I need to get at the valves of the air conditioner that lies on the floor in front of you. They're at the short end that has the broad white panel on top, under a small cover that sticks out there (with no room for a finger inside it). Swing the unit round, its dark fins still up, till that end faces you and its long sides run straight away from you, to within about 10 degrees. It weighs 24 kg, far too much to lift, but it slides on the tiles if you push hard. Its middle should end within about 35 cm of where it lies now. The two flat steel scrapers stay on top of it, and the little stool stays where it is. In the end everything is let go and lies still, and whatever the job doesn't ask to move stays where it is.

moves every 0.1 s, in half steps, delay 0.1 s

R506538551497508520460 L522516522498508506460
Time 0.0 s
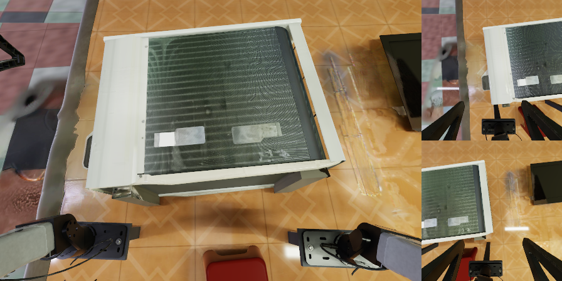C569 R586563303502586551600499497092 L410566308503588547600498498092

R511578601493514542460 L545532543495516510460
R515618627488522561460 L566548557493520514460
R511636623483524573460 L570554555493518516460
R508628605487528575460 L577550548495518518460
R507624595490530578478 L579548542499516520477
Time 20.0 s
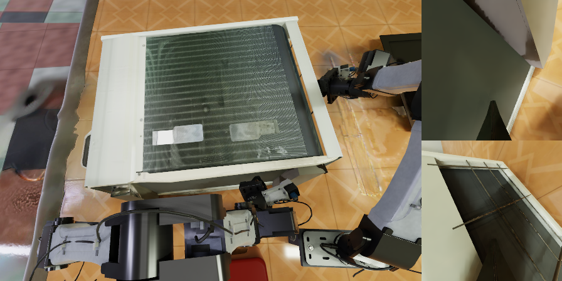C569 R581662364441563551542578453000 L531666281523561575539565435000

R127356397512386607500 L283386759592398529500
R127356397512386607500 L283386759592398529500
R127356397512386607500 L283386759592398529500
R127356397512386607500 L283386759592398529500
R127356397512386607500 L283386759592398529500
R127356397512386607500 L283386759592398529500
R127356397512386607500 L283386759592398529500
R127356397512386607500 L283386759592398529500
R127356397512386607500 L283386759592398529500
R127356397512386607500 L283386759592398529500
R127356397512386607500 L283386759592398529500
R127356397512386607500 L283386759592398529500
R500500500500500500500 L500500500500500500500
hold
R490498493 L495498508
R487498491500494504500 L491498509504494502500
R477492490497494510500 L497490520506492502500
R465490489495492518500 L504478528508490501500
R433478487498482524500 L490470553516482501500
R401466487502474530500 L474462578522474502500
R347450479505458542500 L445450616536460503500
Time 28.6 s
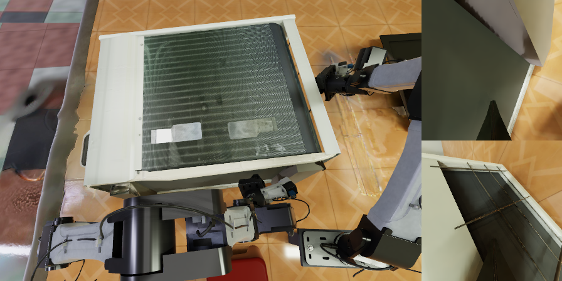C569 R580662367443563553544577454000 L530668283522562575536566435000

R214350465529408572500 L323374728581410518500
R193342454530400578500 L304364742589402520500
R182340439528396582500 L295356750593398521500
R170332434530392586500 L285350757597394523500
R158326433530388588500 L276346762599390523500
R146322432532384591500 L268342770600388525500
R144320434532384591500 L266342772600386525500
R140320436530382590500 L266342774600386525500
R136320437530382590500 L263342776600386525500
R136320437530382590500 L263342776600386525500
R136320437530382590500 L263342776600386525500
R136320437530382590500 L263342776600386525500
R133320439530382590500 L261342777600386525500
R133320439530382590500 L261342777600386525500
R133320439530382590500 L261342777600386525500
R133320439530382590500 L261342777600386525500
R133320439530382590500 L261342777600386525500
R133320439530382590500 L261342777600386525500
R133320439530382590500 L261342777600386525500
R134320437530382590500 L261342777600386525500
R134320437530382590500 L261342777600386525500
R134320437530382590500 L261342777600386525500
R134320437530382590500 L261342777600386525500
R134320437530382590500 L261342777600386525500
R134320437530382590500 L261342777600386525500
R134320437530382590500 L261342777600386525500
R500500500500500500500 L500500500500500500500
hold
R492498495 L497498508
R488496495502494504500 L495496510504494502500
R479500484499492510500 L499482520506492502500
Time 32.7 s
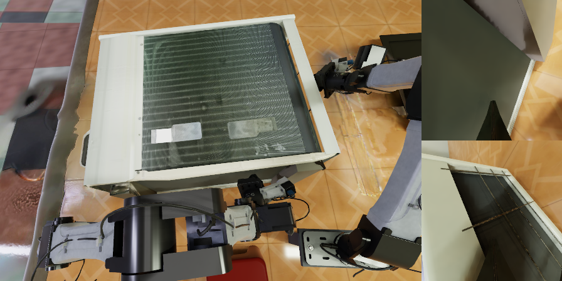C569 R579661369444562556546579459000 L528669283519564575534567434000

R170330432530388580500 L303342758599398519500
R160326429530386582500 L294338764603394522500
R149320424530382586500 L288334769605392524500
R146320426530380586500 L286334771605392524500
R142320428530380586500 L284334773605390524500
R138320430530380586500 L283334775605390524500
R136320431528378586500 L281334777605390524500
R136320431528378586500 L281334777605390524500
R136320431528378586500 L281334777605390524500
R136320431528378586500 L281334777605390524500
R136320431528378586500 L281334777605390524500
R136320431528378586500 L281334777605390524500
R136320431528378586500 L281334777605390524500
R136320431528378586500 L281334777605390524500
R136320431528378586500 L281334777605390524500
R136320431528378586500 L281334777605390524500
R136320431528378586500 L281334777605390524500
R136320431528378586500 L281334777605390524500
R136320431528378586500 L281334777605390524500
R136320431528378586500 L281334777605390524500
R500500500500500500500 L500500500500500500500
hold
R492498495 L499496508
R488496495502494502500 L497496510504494500500
R477500482497492510500 L506476523506494496500
R468506468495490516500 L518454533511494491500
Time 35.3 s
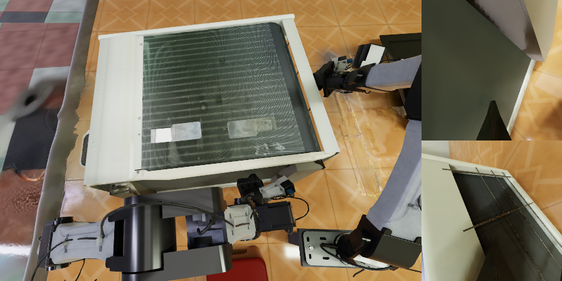C569 R579660370445562556547578459000 L528669283518564575534567434000

R434496465496480522500 L499440566521484491500
R398480469500468530500 L479426597531472492500
R342456464505452540500 L442402642548454497500
R289436451508434553500 L404378688564434501500
R244420433509420565500 L368354719580418504500
R199402416510404577500 L333330751594402509500
R178392402510396585500 L310316765603394512500
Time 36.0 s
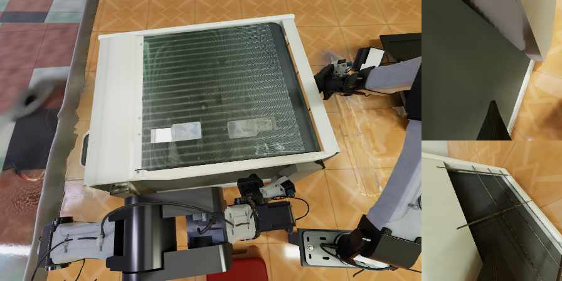C569 R579662368445562556546578458000 L528669284519564574534567434000

R155380389509388591500 L287300781613384516500
R140374382509382595500 L274292790617378517500
R142374382509382595500 L274292790617378517500
R142374382509382595500 L274292790617378517500
R142374382509382595500 L274292790617378517500
R140374382509382595500 L274292788617378519500
R142374382509382595500 L274292790617378517500
R142374382509382595500 L274292788617378517500
R142374382509382595500 L274292788617378517500
R142374382509382595500 L274292788617378517500
R142374382509382595500 L274292788617378517500
R142374382509382595500 L274292788617378517500
R142374382509382595500 L274292788617378519500
R142374382509382595500 L274292788617378519500
R142374382509382595500 L274292788617378517500
R500500500500500500500 L500500500500500500500
hold
R492502503 L501500510
R486500503500494502500 L501498514504494500500
R486500503502494504500 L501498514504494500500
R486494505502494504500 L505490514504494498500
R486492505502494504500 L507486515504494496500
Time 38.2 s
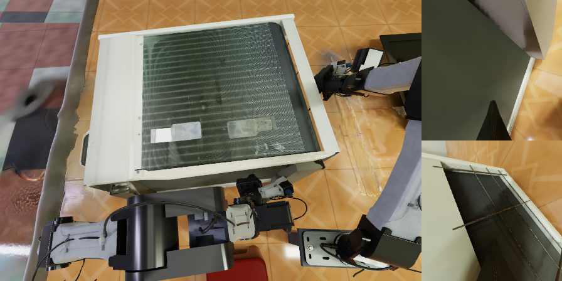C569 R579663368446563555546578457000 L527671283518565574533567433000

R485490507504494504500 L507484515504494496500
R476488500499492510500 L516462525509494491500
R466486494497490516500 L525442538513494487500
R430476491500478524500 L505428569523484488500
R397464488504468530500 L481418601533472492500
R341446478507452543500 L441394646548452496500
R288426467510434555500 L404370690566432499500
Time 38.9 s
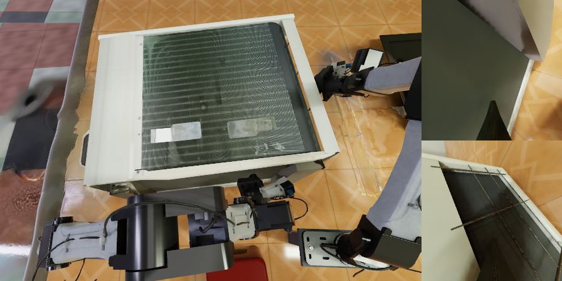C569 R579663367446563555546577456000 L529670284520564574532567433000

R243410447511420567500 L367346723580416504500
R198392430512404579500 L331322754596400507500
R175382416512396587500 L310308767604392510500
R152370405513388593500 L287292785613382514500
R152370405513388593500 L287292785613382514500
R139364396513382597500 L272284792619376517500
R139364396513382597500 L272284792619376517500
R139364396513382597500 L274284792619376517500
R139364396513382599500 L274284792619376517500
R139364396513382599500 L274284792619376517500
R139364396513382599500 L272284792619376517500
R139364396513382599500 L274284792619376517500
R139364396513382599500 L274284792619376517500
R139364396513382599500 L274284792619376517500
R139364396513382599500 L274284792619376517500
R139364396513382599500 L274284792619376517500
R139364396513382599500 L272284792619376517500
R139364396513382599500 L274284792619376517500
R139364396513382599500 L274284792619376517500
R500500500500500500500 L500500500500500500500
hold
R492502503 L501500510
R486502501500494504500 L499498514504494500500
R486500503500494504500 L499498514504494500500
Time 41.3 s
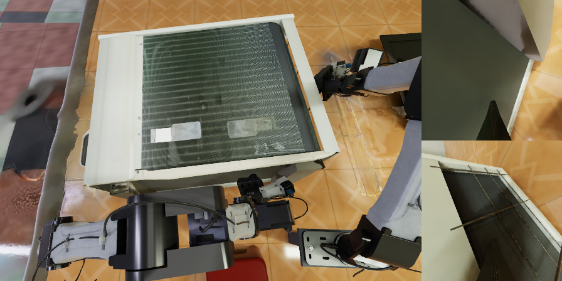C569 R579664368446564555546577456000 L528671284519565574533567433000

R486494505502494504500 L503492514504494498500
R485490507502494504500 L505488514504494498500
R485490507504494504500 L505488514504494498500
R485490507504494504500 L505486514504494496500
R485490507502494504500 L507486515504494496500
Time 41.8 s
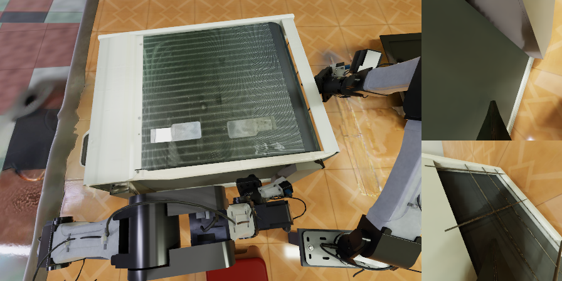C569 R579665367446565554546576455000 L528672284518565573532567433000

R485490507504494504500 L507486515504494496500
R473482506504490506500 L510476525508492497500
R464476505505488508500 L512464533510490497500
R429454507511476517500 L501444562520480495500
R393434506516466525500 L489426589533472492500
R336400500523446540500 L464394632551456492500
R280364490530428556500 L439362672569440493500
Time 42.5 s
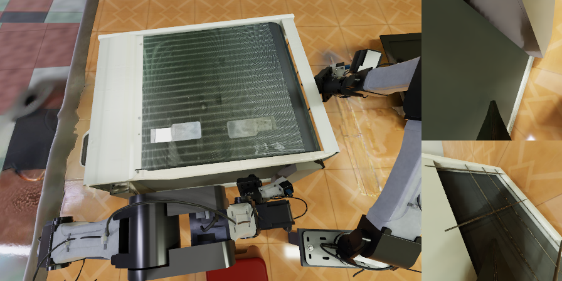C569 R579665367446565554546576455000 L528672284517566573531567432000

R235330475537410569500 L411330700585426494500
R190300455540392581500 L385298730599410495500
R168284438540382589500 L368280743609402496500
R141264424541370597500 L349260760619392497500
R141264424541370597500 L349258760619392497500
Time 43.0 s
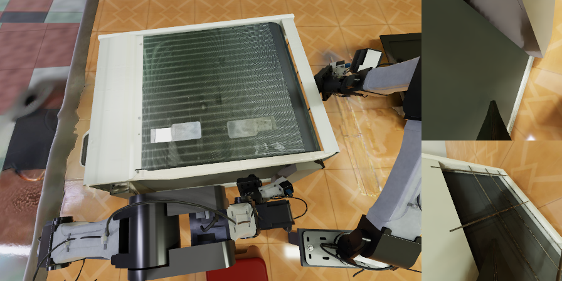C569 R579664368446563556547577457000 L528672284517566573531567432000

R141264424541370597500 L349260760619392497500
R141264424541370597500 L349260760619392497500
R143264424541370597500 L349260760619392497500
R143264424541370597500 L349260760619392497500
R143264424541370597500 L349260760619392497500
R141264424541370597500 L349260760619392497500
R141264424541370597500 L349260760619392497500
R141264424541370597500 L349260760619392497500
R143264424541370597500 L349260760619392497500
R141264424541370597500 L349258760619392497500
R141264424541370597500 L349260760619392497500
R143264424541370597500 L349258760619392497500
R500500500500500500500 L500500500500500500500
hold
R492502505 L501500508
R488500505 L501500512504496500500
R500498506502498502500 L504498498504498500500
R513494511 L509492487504502498500
R511490511 L511488489
R509488513506498502500 L509488493
R505484514508498503500 L509488493
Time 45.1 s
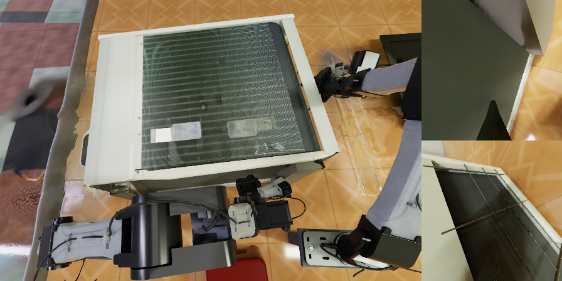C569 R579666368446564555547577456000 L527673284516566573530567432000

R505482514508498503500 L509488493
R507482513506498502500 L509488493
R507484513506498502500 L508488495
R507484513506498502500 L508490497
R505484512506498502500 L506492498
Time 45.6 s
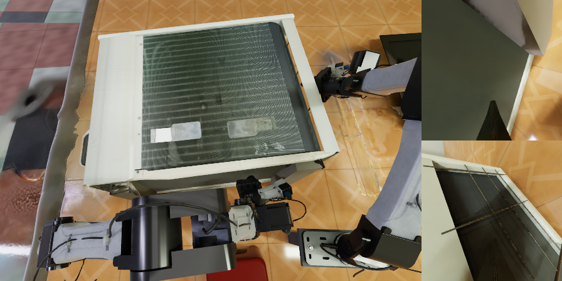C569 R579666368446564555547577456000 L527673283517565574529568433000

R505484512506498502500 L506492498
R505484512506498502500 L506492498
R505484512506498502500 L506492498
R507484513506498502500 L506494498
R505484512506498502500 L506494498
R503486510 L506494498
R505486508 L506494498
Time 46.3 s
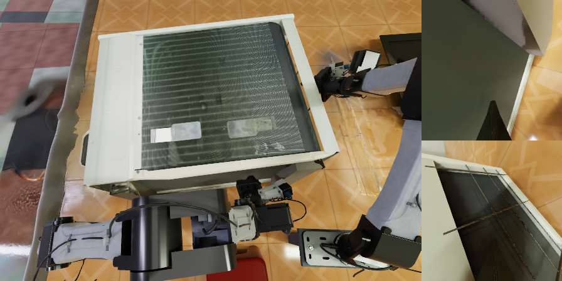C569 R579666368446563555546577457000 L527673283517565574529569433000

R503486508 L506494498
R505486508 L506494500
R505488508 L506494500
R505486508 L506494500
R503488508 L506494500
R505486510 L506494500
R505486508 L506494500
R505486508 L506494500
R495470480512494501500 L519460515504496494500
R486452451518488501500 L530424530511492489500
R451438450517478509500 L522410558519484487500
R417412478521466518500 L510402579527476484500
